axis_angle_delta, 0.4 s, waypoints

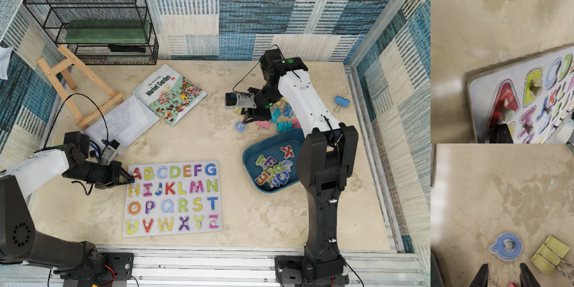R 450 -124 81, -5 46 -89, 99 12 0, 28. L 249 244 18, 3 -64 -77, 6 -77 64, 0. Camera 47 -41 791, 40 2 -92, 2 -100 -1

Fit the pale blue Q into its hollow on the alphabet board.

right position: 0.9 0.5 -6.2; rotation: 0.49 -0.03 -0.87 4.0; gripper: 2.8
left position: -0.6 0.6 -1.3; rotation: 0.85 0.53 -0.03 3.6
